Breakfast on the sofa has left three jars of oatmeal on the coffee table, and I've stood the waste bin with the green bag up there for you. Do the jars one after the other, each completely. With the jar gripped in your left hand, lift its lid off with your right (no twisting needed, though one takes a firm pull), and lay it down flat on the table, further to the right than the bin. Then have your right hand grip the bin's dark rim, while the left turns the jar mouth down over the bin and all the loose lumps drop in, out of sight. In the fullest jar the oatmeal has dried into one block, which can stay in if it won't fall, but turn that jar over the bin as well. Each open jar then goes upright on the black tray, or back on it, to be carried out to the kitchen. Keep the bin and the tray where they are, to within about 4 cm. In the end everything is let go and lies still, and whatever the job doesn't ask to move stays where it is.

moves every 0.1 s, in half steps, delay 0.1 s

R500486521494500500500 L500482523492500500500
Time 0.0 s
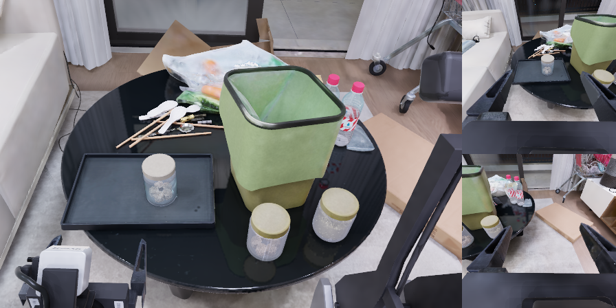C543 R633608321503514599600496498101 L466606317497511599600506503101

R498472543485500500500 L502462546485498500500
R497482534485500500500 L502472536487500501500
R498486537485498500500 L498474539487496501500
R498478545485498500500 L505470551484500500500
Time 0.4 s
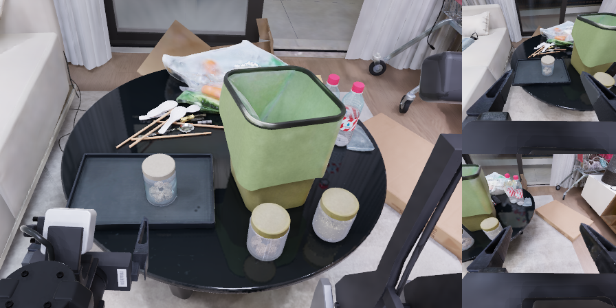C543 R634604327505521598600495496101 L467601324498519598600506501101

R484472556483492502500 L500478568480494499500
R486476558483494502500 L507490572480498499500
R480482559485490500500 L531516569478510498500
R477484560489488501500 L513528566480498499500
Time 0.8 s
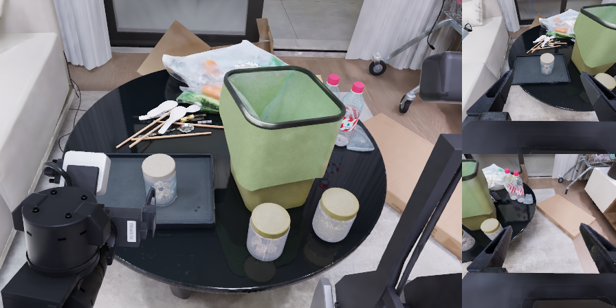C543 R632598338500530595600495501101 L467598337495532595600506503101

R473488559491486502500 L514542560480500497500
R473490559492486500500 L513546558482498497500
R467492557494482500500 L516550554484498498500
R466494557496482501500 L522552550484500498500
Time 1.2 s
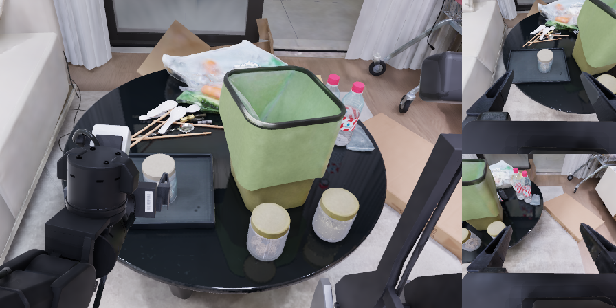C543 R626595349490533594599496512101 L470605349496541591600504503101

R466496555494482500500 L532556540486500498500
R462496554494480500500 L540554534488498499500
R458494553496482501500 L553554525490500499500
R456494552496482501500 L557552520492500500500
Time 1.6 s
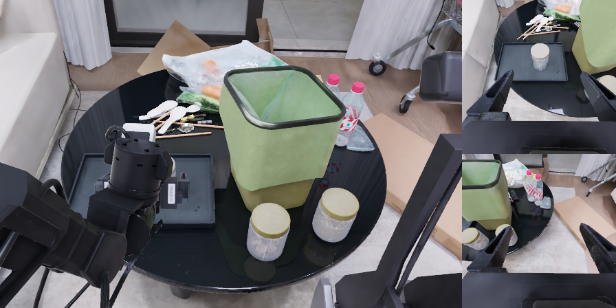C543 R620593359479535591597497523101 L477615356494548588600502505101

R451494549496480501500 L560548515
R450492546496480501500 L561548511
R447494541496480501500 L562544507
R448494539496480501500 L563544503498502499500
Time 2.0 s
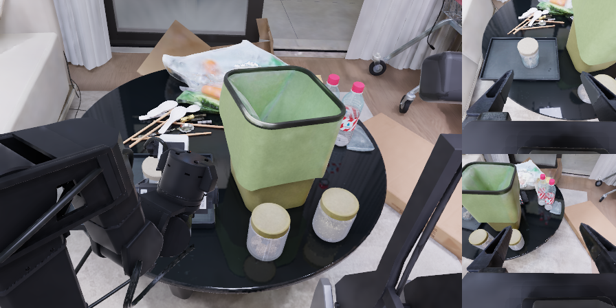C543 R611590368468536588594497535101 L489623359494549587600502505101

R444496538496480501500 L566542502
R444494536496480499500 L568540502500500500500
R441494533496480499500 L570536503
R441494533496480501500 L570534501504502499500
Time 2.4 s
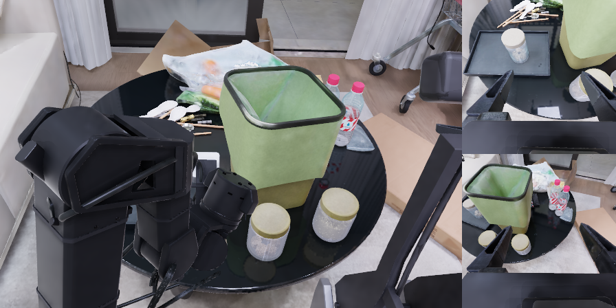C543 R601588375458538582588497547101 L501630359494549587600502506101

R439496533496480501500 L568534500
R441496531494482498500 L569536498502500501500
R438496528494480498500 L571534499504500499500
R438494528496480501500 L572534495
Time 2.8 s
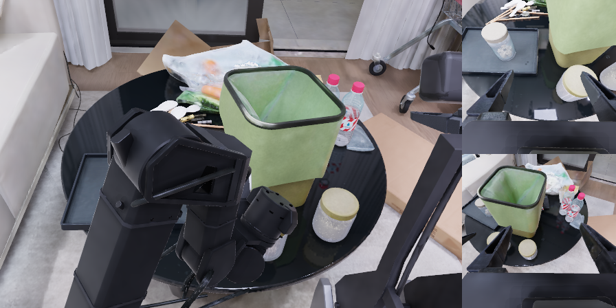C543 R590586381448540575582498558101 L514636359494546588600500507101

R445496526496482501500 L566534493504500501500
R453498520496486499500 L559526496
R465500515498490499500 L545522496
R472500511498492499500 L536518498502500499500
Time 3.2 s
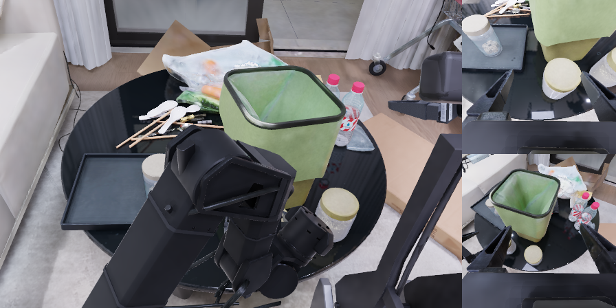C543 R581584385441541570576499565101 L525641358494545589600500507101

R478502506498492499500 L530514498
R480502505498494499500 L526514497
R484504504 L523510498
R489504501 L513506499
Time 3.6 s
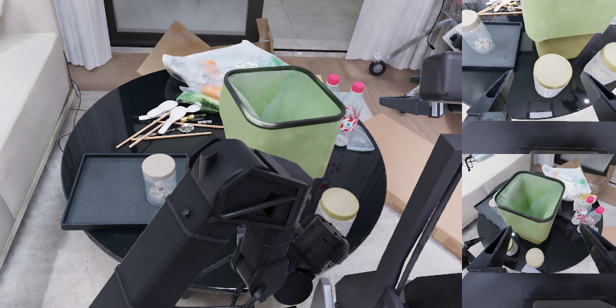C543 R578584386439541568574499567101 L530643357494544590600499507101

R491504502498496499500 L511506499502500501500
R491502502 L511506499
R489502503 L515510498
R489504503498496501500 L517508498
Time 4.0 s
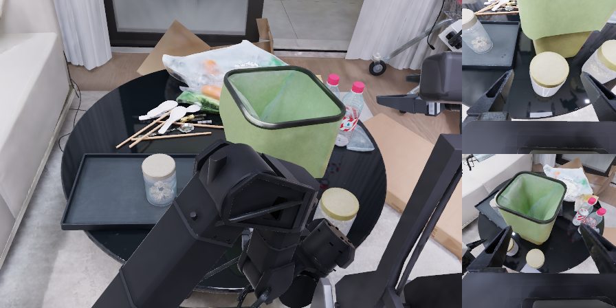C543 R577583387439541567573499568101 L532644357494543590600499507101

R489504501 L513506499
R494506500 L506506500
R496504499 L502504501
R496504499
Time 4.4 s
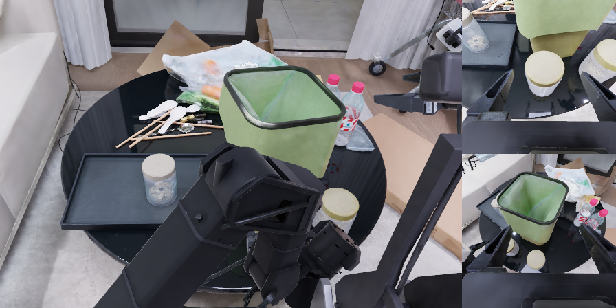C543 R576583387438542566573499569101 L533645357495543590600499506101

R496504499
R496504499
R496504499
hold
hold
